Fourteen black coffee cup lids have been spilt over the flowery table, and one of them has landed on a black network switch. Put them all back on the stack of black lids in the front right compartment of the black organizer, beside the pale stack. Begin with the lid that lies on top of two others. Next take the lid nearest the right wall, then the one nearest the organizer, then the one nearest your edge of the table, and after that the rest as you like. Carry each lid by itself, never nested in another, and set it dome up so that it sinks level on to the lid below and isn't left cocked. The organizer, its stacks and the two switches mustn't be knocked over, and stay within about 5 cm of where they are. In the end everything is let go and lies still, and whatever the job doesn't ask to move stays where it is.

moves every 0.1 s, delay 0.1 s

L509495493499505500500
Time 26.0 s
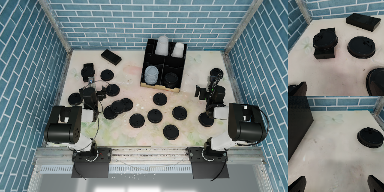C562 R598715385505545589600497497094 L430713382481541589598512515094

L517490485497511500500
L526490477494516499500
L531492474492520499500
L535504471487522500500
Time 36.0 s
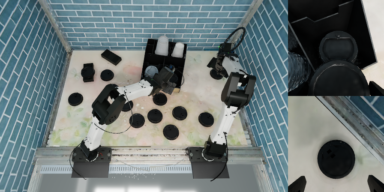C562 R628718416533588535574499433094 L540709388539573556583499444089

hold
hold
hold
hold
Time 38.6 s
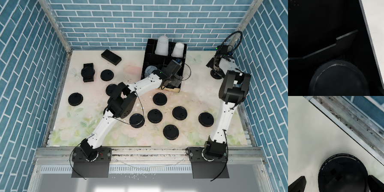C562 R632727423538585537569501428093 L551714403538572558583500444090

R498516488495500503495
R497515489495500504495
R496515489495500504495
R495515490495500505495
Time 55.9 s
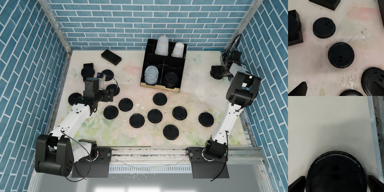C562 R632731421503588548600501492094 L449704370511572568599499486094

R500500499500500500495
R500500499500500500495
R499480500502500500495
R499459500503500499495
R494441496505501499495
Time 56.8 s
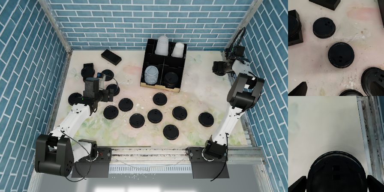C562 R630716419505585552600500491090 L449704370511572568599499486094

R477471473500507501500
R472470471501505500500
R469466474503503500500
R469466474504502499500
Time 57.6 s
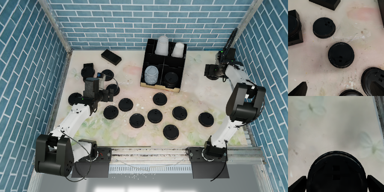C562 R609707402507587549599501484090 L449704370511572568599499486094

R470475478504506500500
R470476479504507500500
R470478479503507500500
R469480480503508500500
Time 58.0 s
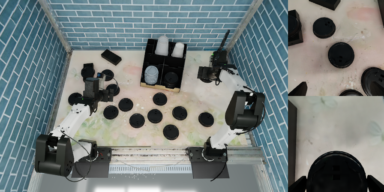C562 R597703395508586550598501481090 L449704370511572568599499486094

R469481480502508500500
R468482481502508500500
R468484483502508500500
R468486483502509500500
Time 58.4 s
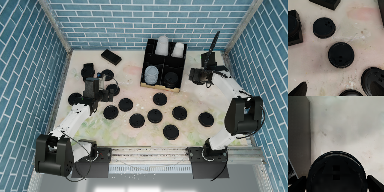C562 R585701391509587549598502479090 L449704370511572568599499486094

R468492486501509499500
R468497487500509499500
R468501491500509498500
R468504495499510498500
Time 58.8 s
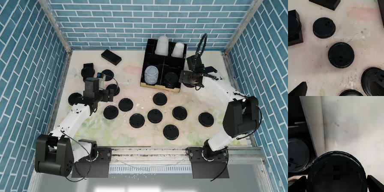C562 R571702386511587547597502475090 L449704370511572568599499486094

R467503500500510498500
R467498504502510498500
R469495506503509499500
R474494507503508499500
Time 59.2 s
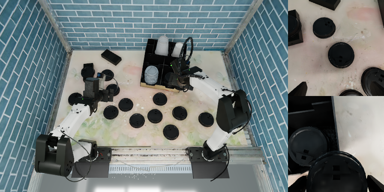C562 R558706385514589544596500470090 L449704370511572568599499486094

R481495506503508498500
R491493505502506498500
R493493505502505498500
R494492506503504498500
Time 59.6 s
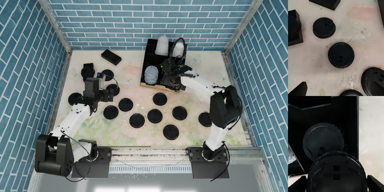C562 R550708386516589543594500466090 L449704370511572568599499486094

R492493506503504498500
R492494505502503498500
R494493505502503498500
R495492505502503498500
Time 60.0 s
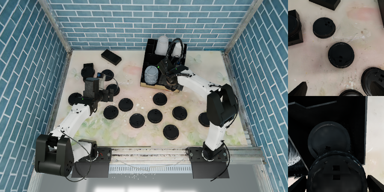C562 R547709386516589543593500464090 L449704370511572568599499486094

R495492505502502497500
R495493505502502497500
R498493504502502497500
R501492504502502497500
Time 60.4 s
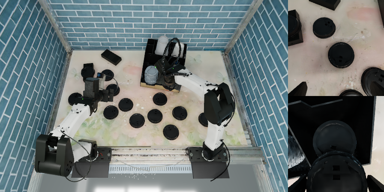C562 R544710387517589543593500463090 L449704370511572568599499486094

R503490504502501498500
R503490504503501498500
R503490504503501498500
R503490504503501498500
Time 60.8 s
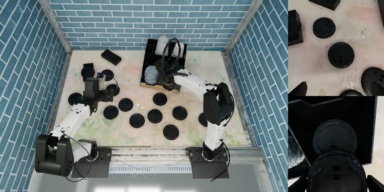C562 R544710387518589543593500462090 L449704370511572568599499486094

R502491503
R501492502
R501495501
R501497500
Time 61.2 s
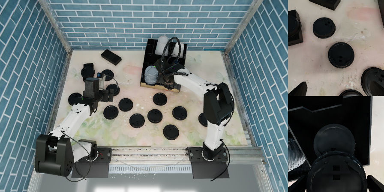C562 R545708388520587544592499461090 L449704370511572568599499486094

R500497500
R499498500
R499498500
R499498500
R499498500
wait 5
R502500512500497500500
R505502524499495500500
R508505537501497501500
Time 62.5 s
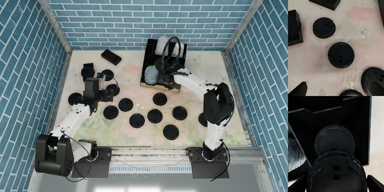C562 R544706390519587546593500463090 L449704370511572568599499486094

R512514544500499501500
R509521531
R505526520497499500500
R502527512497499501500
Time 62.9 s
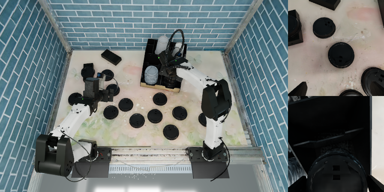C562 R549706400520585548592501460090 L449704370511572568599499486094

R501527508496498501500
R501529503495498500500
R501525501495498500500
R501522500496498500500
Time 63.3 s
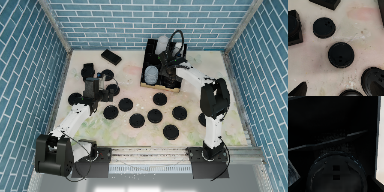C562 R549709402520586548592501461090 L449704370511572568599499486094

R501522499496498500500
R501522499495499500500
R502522498495499500500
R502522498495499500500
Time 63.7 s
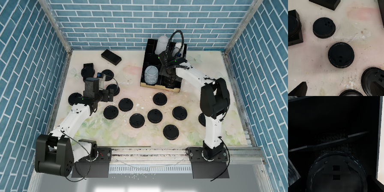C562 R549709402519586548592501461090 L449704370511572568599499486094

R502520498495499500514
R501513498497499500500
R500506499
hold
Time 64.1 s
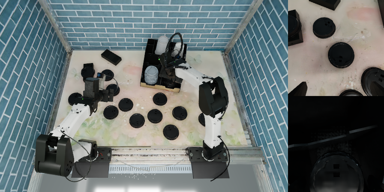C562 R550714402519587544592499462094 L449704370511572568599499486094

hold
R500498500
R501489501 L506500501501498500500
R501479503 L513500503502497500500
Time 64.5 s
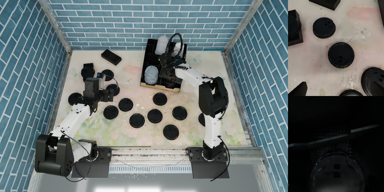C562 R549715402519588545593499462094 L449704370511572568599499486094

R497465504503495501500 L520501503502498500500
R492453506505489502500 L525503502502500500500
R492455504505487502500 L519504502
R491448493507483503500 L521505502501500500500
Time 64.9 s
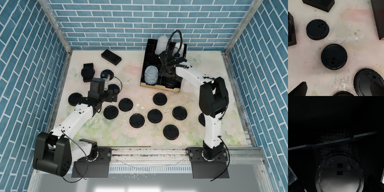C562 R548710403516587546594499467094 L456703369512571569599499484094

R492442484510480504500 L524506502501501500500
R494452484509484503500 L519505502
R494468477507482502500 L521505502501500501500
R493486471505480501500 L523504502501500501500
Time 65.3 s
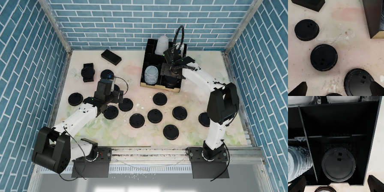C562 R548698399507585552598503482094 L463705369515571568598498480094

R494496473502483500500 L520503502
R491493472503481501500 L521501504502501500500
R489490473505480502500 L522498506503500500500
R491492474505482502500 L522497506503501500500
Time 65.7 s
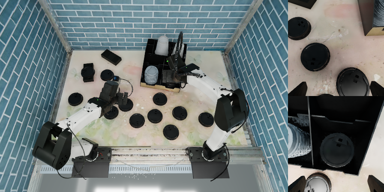C562 R549701387499586551600501501094 L470708367516573567597499477094

R491493471504481502500 L524497506503501500500
R490494471505479502500 L526494507504501499500
R492495474504482502500 L523494508504501499500
R492495472504481502500 L525495507504501499500
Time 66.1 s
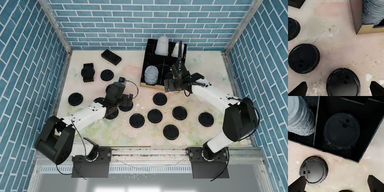C562 R549704377492587549599500517094 L477710367519573565596499473094

R491496471504479502500 L526495507503501499500
R491497474503482502500 L524494507503501499500
R494498471502484502500 L527495507503501499500
R496499469503485502500 L528496506503501500500
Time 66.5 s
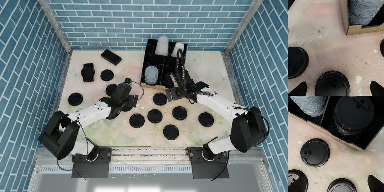C562 R549706367484587546594500533094 L483711367521573565595499470094

R497500474502488502500 L524496505503501500500
R497499472502487502500 L526497505503501500500
R496500471503485502500 L527497505503501500500
R495505461502480502500 L534498505503502500500
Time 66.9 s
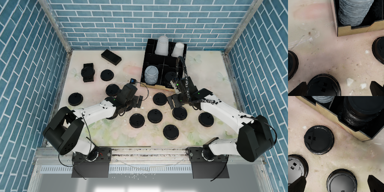C562 R550708358479587544590499544094 L491712366523573564594499466094

R494505458502476502500 L536499504503503499500
R491504458502474503500 L536499504503503499500
R491505457502473502500 L536500504503503500500
R492506455501472502500 L537500504503503500500
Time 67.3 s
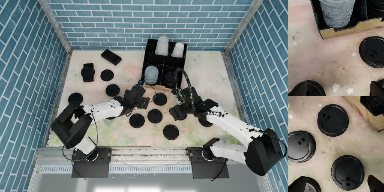C562 R550712343469587539577499564094 L502714365527574562592499460094

R493507454501472502500 L537500503503503500500
R494508453500472501500 L537500503503503500500
R494509452499472501500 L536500503503502499500
R495506465499479501500 L526499503
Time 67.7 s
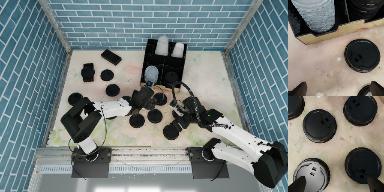C562 R549715330459586531557498582094 L513715365531574560589500455094

R497507468498482500500 L522499503502500499500
R498507471497484499500 L520498504502500500500
R498508470497484499500 L521499504
R499508473496486500500 L519500502502501501500
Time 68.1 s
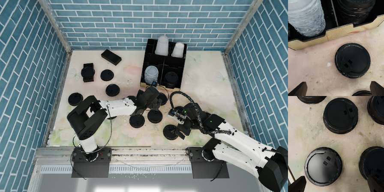C562 R549717323456587524545498589094 L518715365532573560589499454094

R499505480497490500500 L512501501
R498502487497494501500 L512501501
R498499491498496501500 L513500501
R498499493498497501500 L515501501502500501500
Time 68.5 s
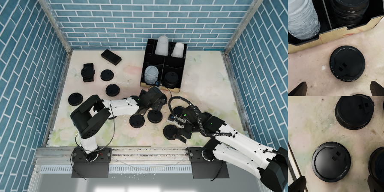C562 R549719319455587519538499593094 L521716365533573560588499452094

R498499493498498501500 L514502500
R498499493498498501500 L512502501501500501500
R498499495 L513502501
R499499497 L512501501
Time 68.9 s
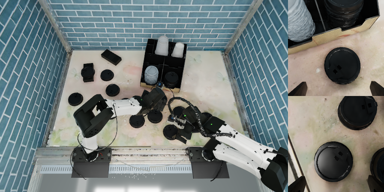C562 R548719318455587518536499593094 L524716365534573560587499451094

L510501500
L507501500
L505500501
L504500501
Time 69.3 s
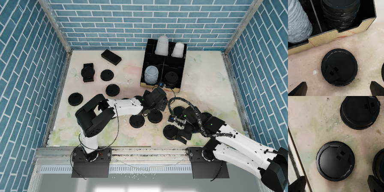C562 R548719317454587517535500594094 L526716365535573559587499451094

L504501501
L503501500
L501502500
hold
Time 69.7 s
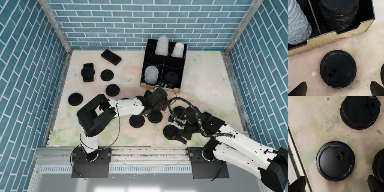C562 R548719317454587517535501594094 L527716365534572560587499451094

hold
hold
hold
hold
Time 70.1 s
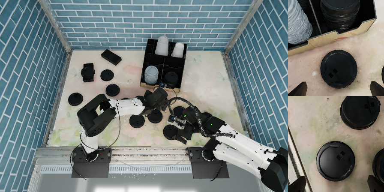C562 R548719317454587517535501593094 L527716365533572561588500452094

L509502511502502498500
L519505522504502496500
L519515526503502496500
L515522524502501496500
L505523516501501498500
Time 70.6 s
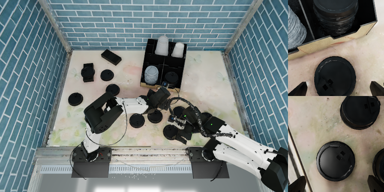C562 R548719317454587517535501593094 L532723370533572561588501452094

L502521509500501499500
L501514504
L500511502500502499500
L499507502
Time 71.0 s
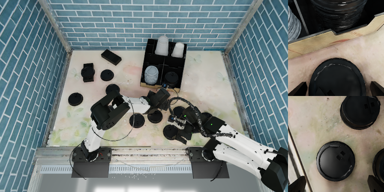C562 R548719317454587517535501593094 L532728371532572561588501452094

L498506501
L498505501
L498504500
L498504500
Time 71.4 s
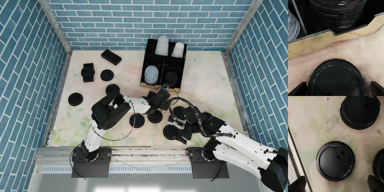C562 R548719317454587517535501593094 L532729372533572561588501452094

L497505500
L497505500499501500495
L498504500499501500495
L499502499499500500495
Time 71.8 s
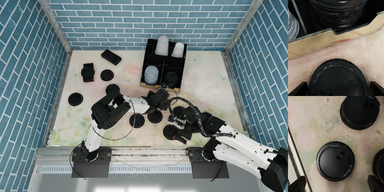C562 R548718317454587517536501593094 L532730372534572561587500451091

L500501499500500500495
L499501499500500500495
L499501499500500500495
L500483499500500499508
